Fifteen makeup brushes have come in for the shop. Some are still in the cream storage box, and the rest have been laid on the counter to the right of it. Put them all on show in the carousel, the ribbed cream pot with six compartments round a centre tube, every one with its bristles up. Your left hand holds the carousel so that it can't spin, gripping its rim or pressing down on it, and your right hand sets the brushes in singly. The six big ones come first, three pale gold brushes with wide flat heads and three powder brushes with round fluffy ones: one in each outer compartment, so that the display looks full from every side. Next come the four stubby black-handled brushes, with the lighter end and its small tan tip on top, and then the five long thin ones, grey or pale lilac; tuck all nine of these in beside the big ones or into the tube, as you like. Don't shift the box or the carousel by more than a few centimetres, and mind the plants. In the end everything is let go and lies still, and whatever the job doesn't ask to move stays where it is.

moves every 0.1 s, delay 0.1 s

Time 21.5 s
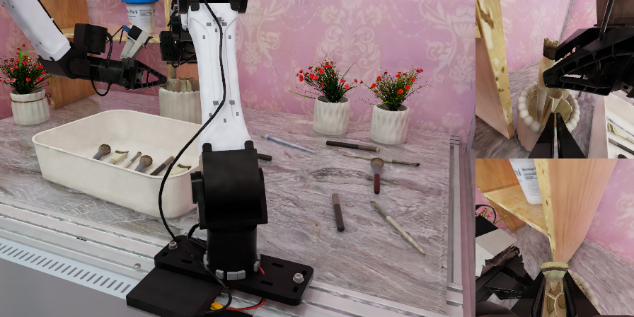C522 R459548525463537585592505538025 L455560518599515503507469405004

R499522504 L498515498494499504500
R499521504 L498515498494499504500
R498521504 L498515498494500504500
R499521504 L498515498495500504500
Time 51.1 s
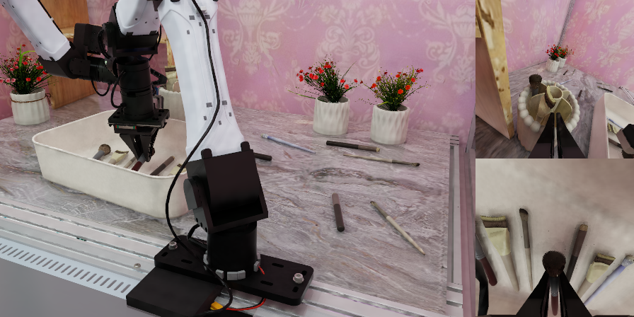C522 R452580459497599517599505489014 L455560518599515503507469405004

R508431535517489506490 L498515498494500504500
R513427542520488505490 L498515498495500504500
R510437533517491504490 L498515498495500504500
R510433535519490503490 L498515498494500504500
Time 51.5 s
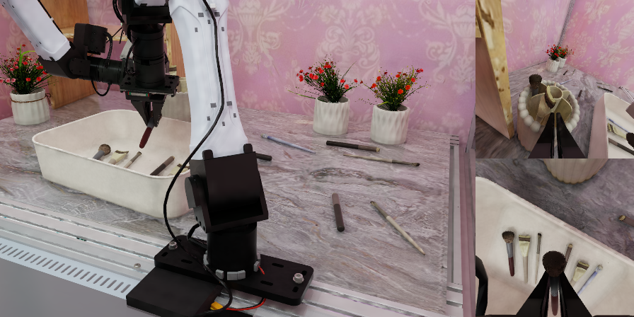C522 R457567470492595529600509497013 L455560518599515503507469405004

R511431539521488502490 L498515498494500504500
R514424548524487501490 L498515498494500504500
R511437537520491501490 L498515498494500504500
R512438539521491500490 L498515498494500504500
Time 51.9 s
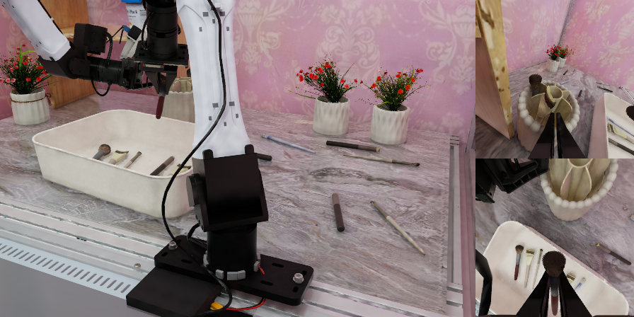C522 R462553482489589543599509507013 L455560518599515503507469405004

R513440542522490498490 L498515498494500504500
R514437550524489497490 L498515498495500504500
R517439554525491497490 L498515498494500504500
R512454539519493497490 L498515498494500504500
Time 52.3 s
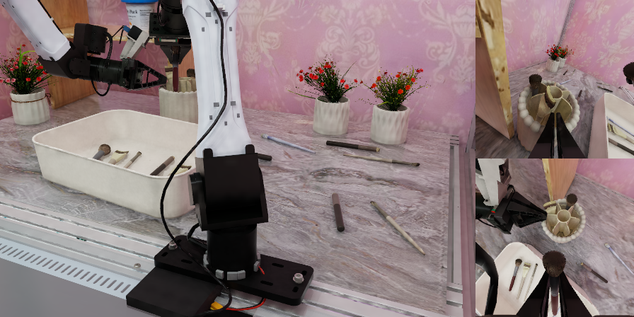C522 R466542493487583555599505515013 L455560518599515503507469405004

R505466525514494498490 L498515498494500504500
R500471516511495499490 L498515498495500504500
R499471513510496500490 L498515498494500504500
R497471512509497501490 L498515498494500504500
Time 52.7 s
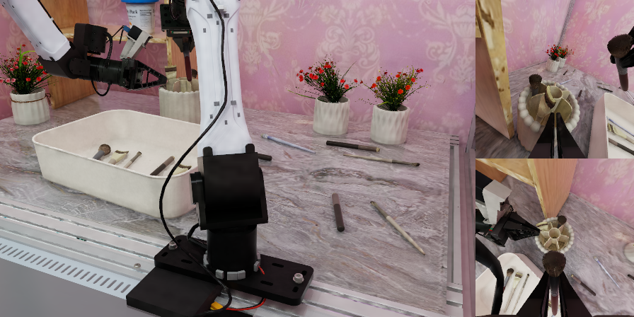C522 R469539499488579561598500519013 L455560518599515503507469405004

R497472510509498502490 L498515498494500504500
R497473508508499502490 L498515498495500504500
R497475507508499502490 L498515498495500504500
R498475507508499502490 L498515498494500504500
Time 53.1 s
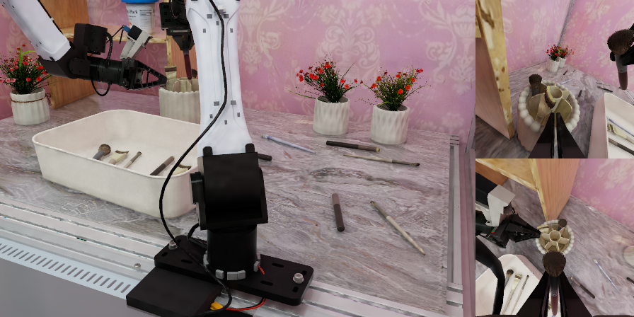C522 R469538500487578561598500521013 L455560518599515503507469405004

R498475507508499502490 L498515498494500504500
R498476506507499502490 L498515498495500504500
R499479504506499502490 L498515498494500504500
R500486501504500501490 L498515498495500504500
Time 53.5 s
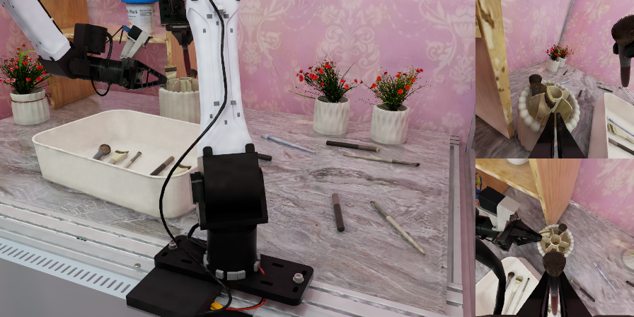C522 R468534502486575565598500521013 L455560518599515503507469405004

R501492499 L498515498495500504500
R501494498 L498515498495500504500
R501494497 L498515498494500504500
R501494497 L498515498494500504500
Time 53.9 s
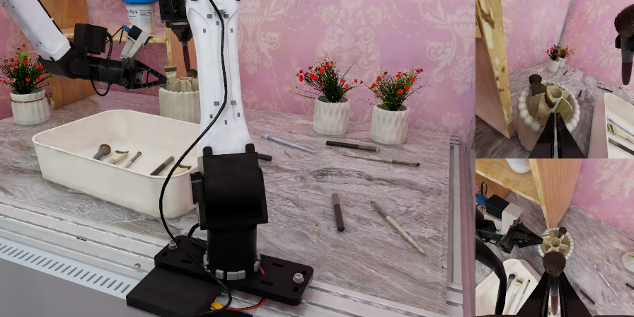C522 R468533503485574566598500522013 L455560518599515503507469405004

R501495498 L498515498494500504500
R501499498 L498515498494500504500
R500503499 L498515498495500504500
R500504500 L498515498495500504500
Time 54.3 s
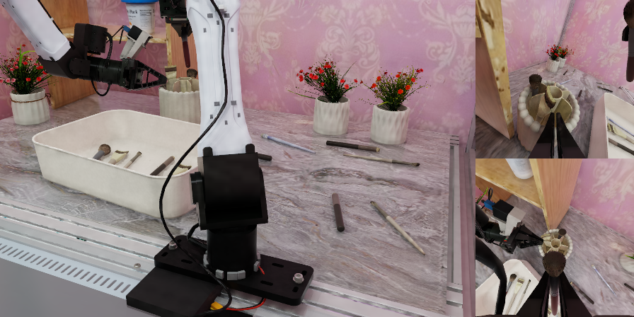C522 R468531502485573567598500522013 L455560518599515503507469405004

R500504500 L498515498494500504500
R500504500 L498515498494500504500
R500504500 L498515498494500504500
R500504500 L498515498494500504500
R500504500 L498515498494500504500
R500504500 L498515498494500504500
R500504499 L498515498495500504500
R495497507506497503509 L498515498494500504500
R490490514513494506500 L498515498494500504500
R485483518520490508500 L498515498495500504500
R482471520526488509500 L498515498495500504500
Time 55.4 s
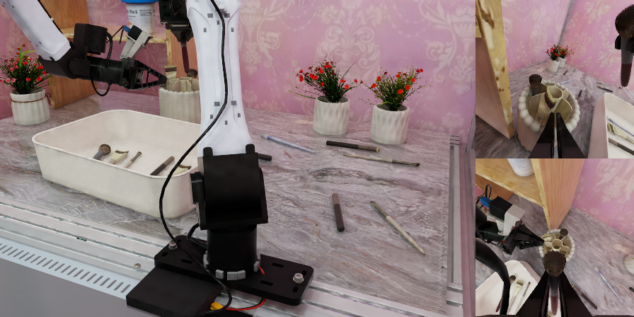C522 R467535504481570569597502524014 L455560518599515503507469405004

R480463521530486509500 L498515498495500504500
R478460521532485509500 L498515498494500504500
R477462521533484508500 L498515498494500504500
R477464519533484508500 L498515498495500503500
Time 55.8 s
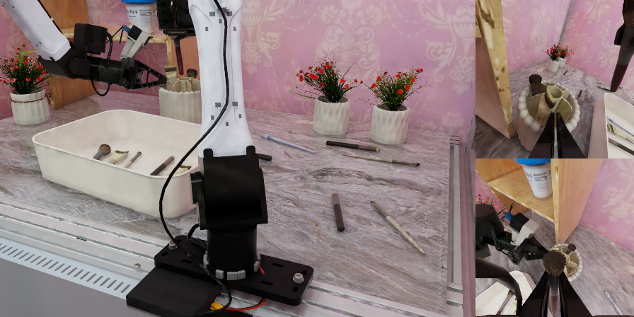C522 R462533509467551579593503536014 L455560518599515503507469405004

R477464517534484507500 L498515498495500504500
R478464516534484506500 L498515498495500504500
R478471516532485504500 L498515498494500504500
R478481517528487503500 L498515498495500503500
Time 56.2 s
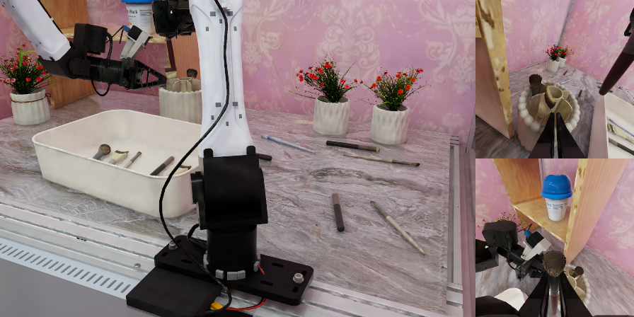C522 R457527512455529584588499548014 L455560518599515503507469405004

R482500515519490501500 L498515498494500504500
R487512511512493500500 L498515498495500504500
R492515506507495500500 L498515498495500504500
R496515503505496500500 L498515498495500503500
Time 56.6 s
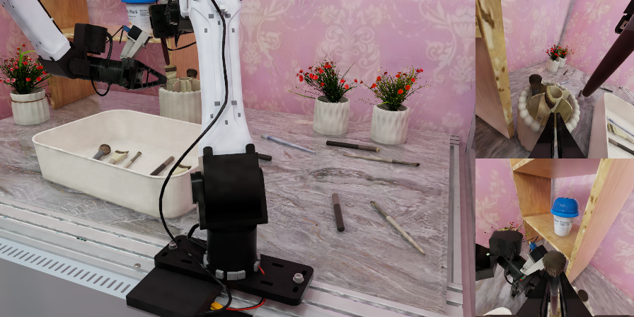C522 R453527516447513584584492554014 L455560518599515503507469405004

R498518501504497500500 L498515498494500504500
R500521501503498500500 L498515498495500504500
R501524502 L498515498495500504500
R502524503 L498515497494500504500
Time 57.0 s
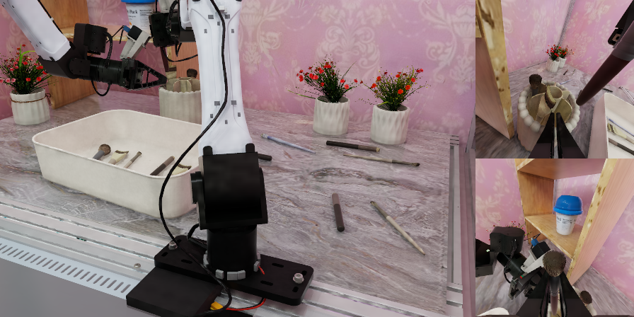C522 R452530516446511583583491555014 L455560518599515503507469405004

R502525502 L498515497494500504500
R503526502 L498515497494500504500
R503532501 L498515498495500503500
R504537501 L498515498495500504500
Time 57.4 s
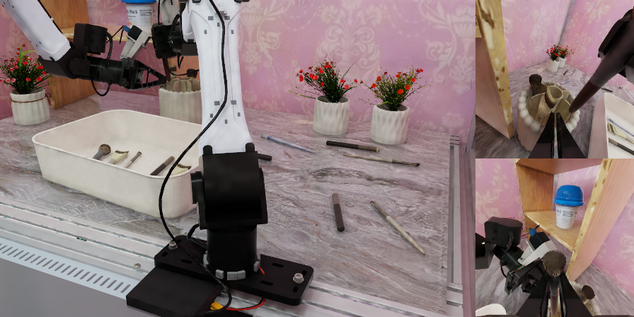C522 R453538515446511583583491555014 L455560518599515503507469405004

R504539499500499498500 L498515498495500504500
R505536499 L498515498495500504500
R503525499 L498515498495500503500
R502522498501499499500 L498515498494500504500
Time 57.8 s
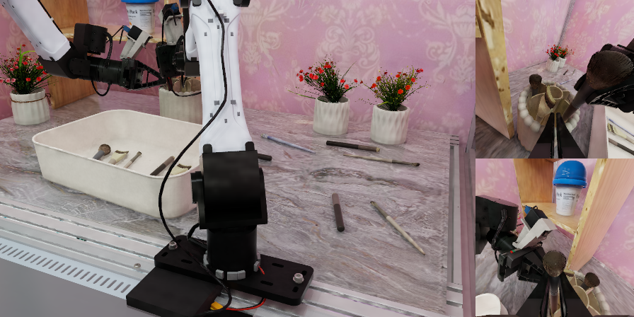C522 R455547515446512583583491555014 L455560518599515503507469405004

R502523498499499498500 L498515498494500504500
R503524497 L498515498495500504500
R502525498497499498500 L498515498495500504500
R502526498496500498500 L498515498494500504500
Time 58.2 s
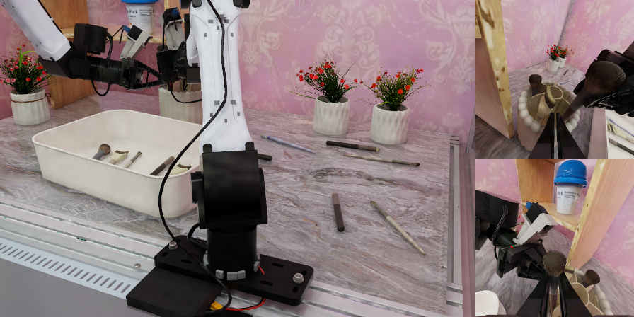C522 R455548514446510583583489555014 L455560518599515503507469405004

R502527498495500498500 L498515498495500503500
R502528498495500498500 L498515497495500504500
R502529497495500498500 L498515498495500504500
R502529498495499498500 L498515498495500503500
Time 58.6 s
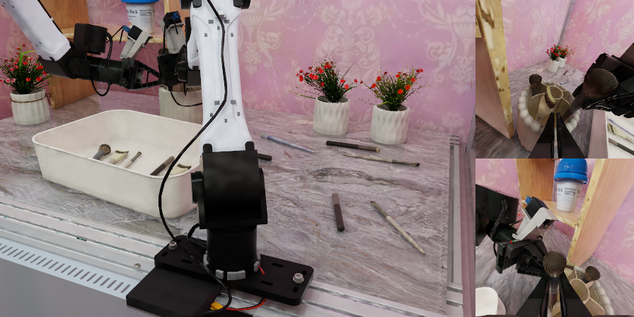C522 R456551513446512583583489555014 L455560518599515503507469405004

R501527498495499498500 L498515498494500504500
R501525498495499499500 L498515498495500504500
R501522498496499499500 L498515498495500504500
R500520499496499499500 L498515498494500504500
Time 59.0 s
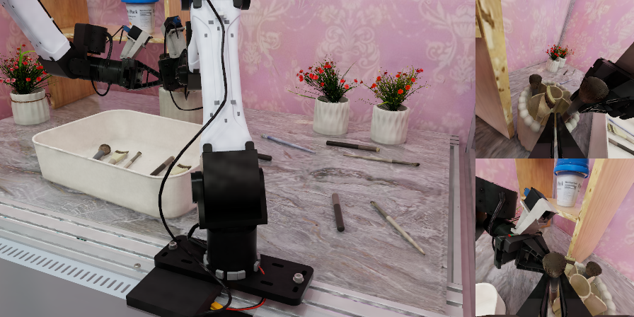C522 R456553513446513583583489555014 L455560518599515503507469405004

R500520499496499499500 L498515498494500504500
R500520499496499499500 L498515498494500504500
R500520499496499499500 L498515498495500504500
R500518499497499499500 L498515498495500503500
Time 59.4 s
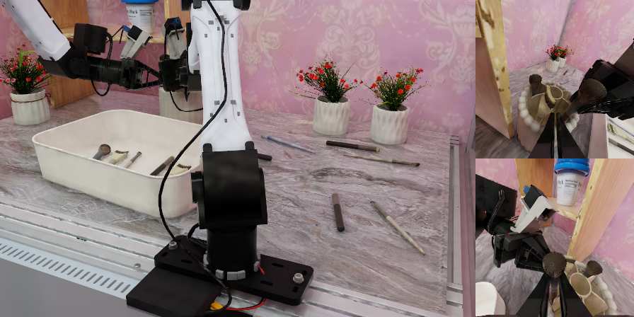C522 R456555513446514583583490555014 L455560518599515503507469405004

R500511499 L498515498494500504500
R499505498 L498515497494500504500
R499502499 L498515498495500504500
R498501499 L498515498495500504500
